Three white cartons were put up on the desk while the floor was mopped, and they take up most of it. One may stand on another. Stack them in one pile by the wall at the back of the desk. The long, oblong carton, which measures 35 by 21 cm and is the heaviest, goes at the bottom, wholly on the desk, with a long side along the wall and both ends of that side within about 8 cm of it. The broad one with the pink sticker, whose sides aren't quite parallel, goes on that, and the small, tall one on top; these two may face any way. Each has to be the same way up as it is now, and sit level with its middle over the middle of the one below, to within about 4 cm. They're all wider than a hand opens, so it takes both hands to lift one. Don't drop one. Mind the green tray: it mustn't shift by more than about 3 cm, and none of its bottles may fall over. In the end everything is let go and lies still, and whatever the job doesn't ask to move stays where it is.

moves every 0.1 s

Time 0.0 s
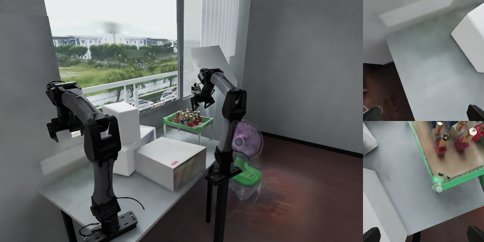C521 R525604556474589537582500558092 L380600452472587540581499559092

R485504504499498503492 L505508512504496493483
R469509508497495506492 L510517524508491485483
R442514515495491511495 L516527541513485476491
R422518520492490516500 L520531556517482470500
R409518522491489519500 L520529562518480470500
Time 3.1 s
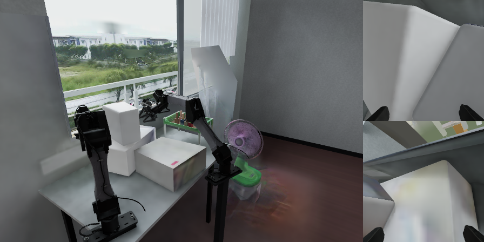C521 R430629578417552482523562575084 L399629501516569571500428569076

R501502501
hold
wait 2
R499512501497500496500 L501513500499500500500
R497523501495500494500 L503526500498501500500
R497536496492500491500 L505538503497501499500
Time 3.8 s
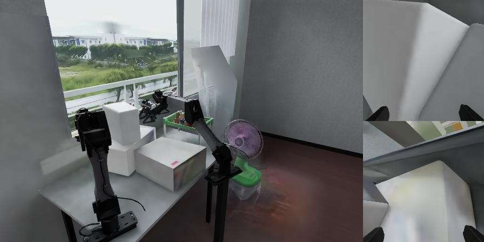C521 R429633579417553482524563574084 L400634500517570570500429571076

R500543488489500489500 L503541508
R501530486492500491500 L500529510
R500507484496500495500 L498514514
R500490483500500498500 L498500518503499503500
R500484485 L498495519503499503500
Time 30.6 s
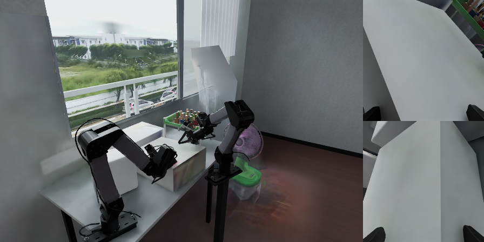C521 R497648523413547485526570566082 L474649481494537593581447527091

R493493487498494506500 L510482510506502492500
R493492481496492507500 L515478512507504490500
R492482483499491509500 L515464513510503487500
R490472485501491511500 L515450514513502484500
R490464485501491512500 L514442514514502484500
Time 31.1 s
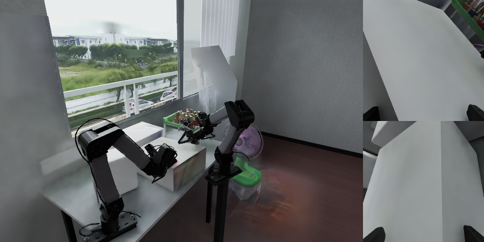C521 R497647523413547485526570566082 L475648482495537593580446526092

R490456485502491513500 L513436513514502484500
R491452483502491512500 L512434512513502486500
R492454480499490511500 L512438510512502487500
R493464478497490510500 L512448509510502488500
R494473477496490509500 L511457508510502489500
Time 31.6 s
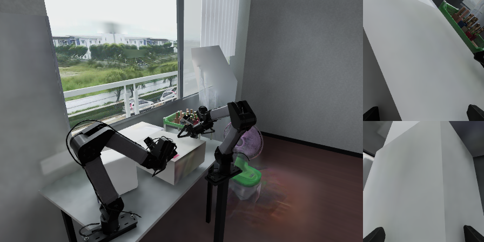C521 R496638525412545487524567570082 L475638483495534594578443525092

R494478476496490509500 L511462508510502489500
R494478477496490509500 L510463508510502488500
R493478478497491510500 L511462508510502488500
R493477478497491510500 L511462508511502488500
R493477479497490510500 L511461509511502488500
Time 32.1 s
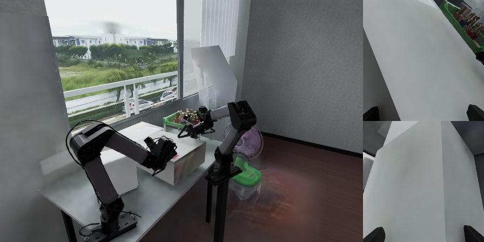C521 R496639525412546487525568569082 L475639483495535594579444525092

R493478479498490510500 L511461509511502488500
R493478479497490510500 L511461509511502488500
R493478479497490510500 L511461509511502487500
R493471479496490510500 L513453508511503487500
R494464479495490511500 L515445508511503486500
R496448479495489511500 L517430506511502486500
R498437479495489511500 L518421504511502486500
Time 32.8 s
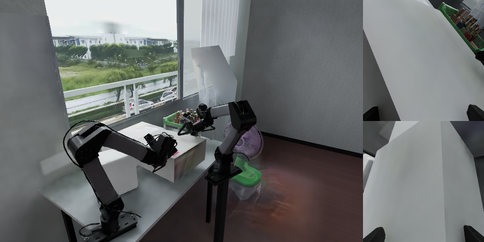C521 R496633526412546487525567569082 L476633483495535594579444525092

R498446477495489511500 L515430504511501486500
R499448474492488511500 L514432500509501487500
R500450471489488509500 L513435497507500489500
R499438474488488509500 L513429498506499490500
R497431476488488510500 L510424498506498490500
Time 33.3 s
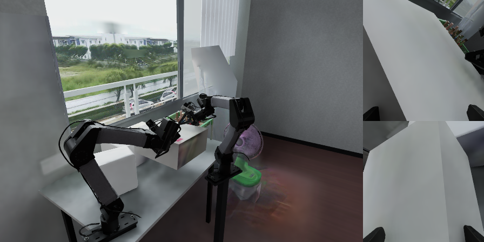C521 R497617527413547485524567570082 L479613483495532594577441525092

R490429476489487511500 L499427503506497491500
R484429474489485511500 L489433508505496493500
R475439478491485511500 L477447513505496495500
R467449482491486511500 L470456518505497496500
R467459484491487511500 L470465518505499496500
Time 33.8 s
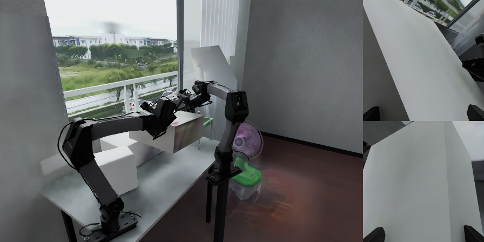C521 R491600530414546478519569570082 L472595486487530594573438530092

R463466489491489510500 L474472520505503497500
R459469496494489511500 L479478523506507496500
R460471497496490511500 L484482523506509496500
R458473500498490512500 L485483526508509497500
R457473502499490512500 L487484529509510497500
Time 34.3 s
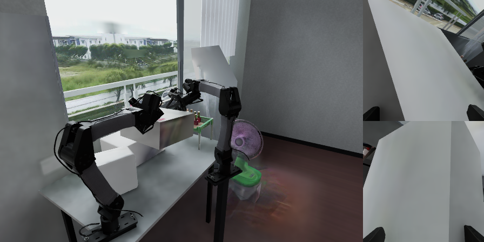C521 R478599536415545472517574565082 L456594493482533593573442535092

R458473501500490512500 L489484529510511497500
R457473501501490512500 L491485533510511497500
R458474502501491512500 L494487537510512497500
R457473503502491512500 L495490541509512498500
R455472503502491512500 L493486543510512498500
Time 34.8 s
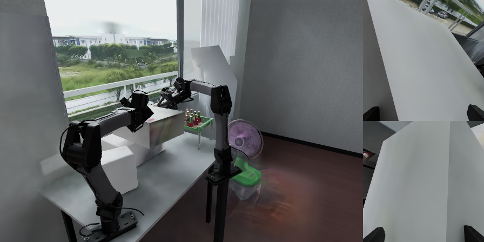C521 R465600545415544471516574565083 L443598503481537591574445538092

R453472501501490512500 L492476542513513498500
R456471497501490512500 L495463538517514497500
R455472497501490511500 L495453538520514497500
R454474498501490510500 L493447539521515497500
R463475492501490510500 L500445534522514497500
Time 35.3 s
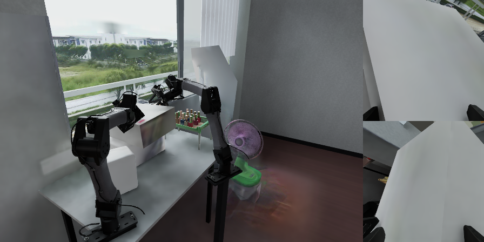C521 R450597555414541470512573567083 L429604513481543588574447541092

R463483489499491508500 L498449534522514499500
R462488489498492506500 L496452534522514500500
R465486487499491506500 L499451532522513500500
R472498482498491505500 L505461527521513500500
R480508477496491504500 L511468522521513501500
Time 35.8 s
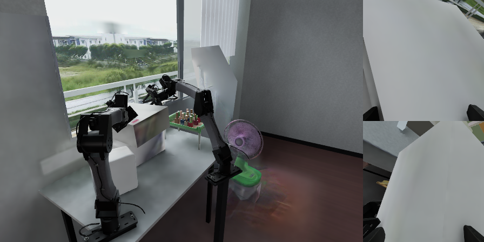C521 R442599560414541471512573567083 L421606518483544588574446541092

R483511476496492504500 L514474521520513500500
R482507476497491505500 L514479520520512500500
R483495474499491508500 L517482518517512500500
R485490472500490509500 L519486516515513500500
R486491471500490508500 L520490514513513500500
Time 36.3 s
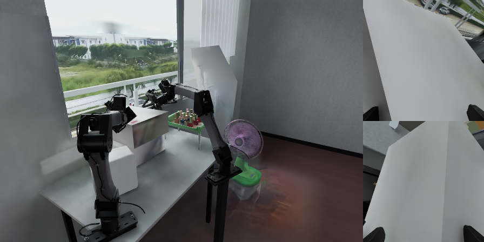C521 R440607562414543472515574566083 L419607520482539591575445538092

R488489469499490507500 L521493513511513499500
R489489468498490506500 L521495512510512499500
R490489468498491506500 L522498511508512498500
R491490468498491506500 L522501511507513498500
R491491467498491505500 L522504510506512498500
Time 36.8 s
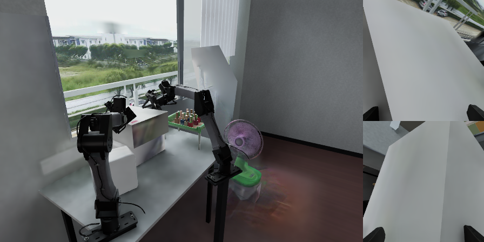C521 R440608562413541472513573567083 L419607520482536591575445537092

R491490468497491504500 L522504510506512498500
R491490468497491504500 L522504510506513498500
R491490467497491504500 L522504509506513498500
R491490467496491504500 L522504509505513498500
R491490467496491504500 L523504509505513498500
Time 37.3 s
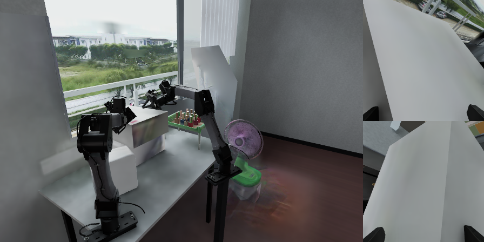C521 R440608562413541473513572568083 L418607521482535592575444536092

R491490467496491503500 L523504509505513498500
R491490467496491503500 L523504509505513498500
R492490467496491503500 L523504509504513498500
R497494486498495502500 L509501501503506499500
R503499506500500500500 L495499494501500499500
R506494512 L490492480
R509489518 L485485466
R507484517 L488475461
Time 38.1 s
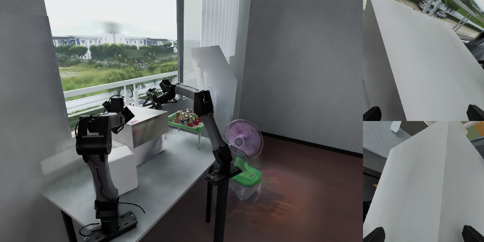C521 R441605566413541474514573567083 L416604516481535592574443536092

R508483515 L493469462
R518475502510500499500 L493485455497506499500
R528467490520503497500 L487500445492510497500
R533458467525507494509 L480509434491512497500
R535439448531510494509 L485520428490514497500
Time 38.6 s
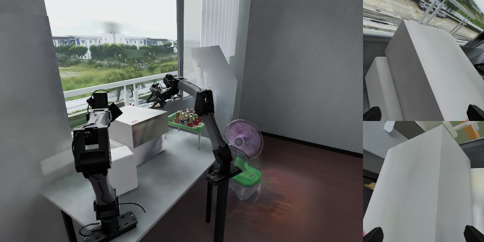C521 R449598565415549482521565573088 L406596496483537592573442537092

R529433431531512496505 L496530436489516497500
R519442420528512497500 L503533445489517498500
R512468421520515499500 L506530454491517498500
R507486432515519501500 L507527458493516499500
R503502439512522506500 L507523462496515499500
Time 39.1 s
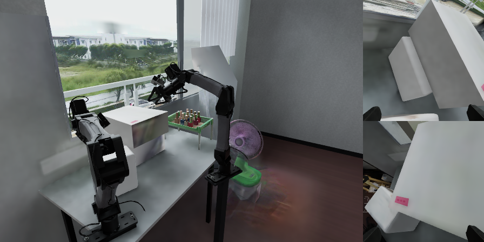C521 R458586525418558498530544585091 L400603476492547588574443537092

R499504443511523513500 L508521465497515499500
R493508447510524520500 L509520469499515499500
R486506453509524527500 L510519472500514499500
R477506459507524532500 L512520474501514498500
R471505462505523535500 L512519475502513498500
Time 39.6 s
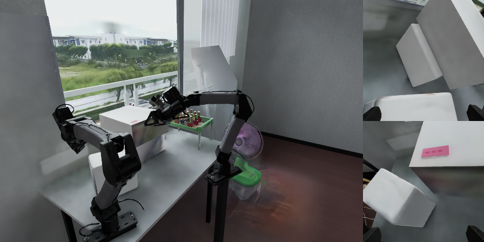C521 R458606493416553511535538586091 L397608464498549587576444533092

R465499466503522537500 L513520476503512497500
R462495468501521538500 L513522477503511496500
R458495473499520536500 L515523480503510496500
R459499475498518533500 L515523482504509496500
R465493483497516529500 L516521485504508496500
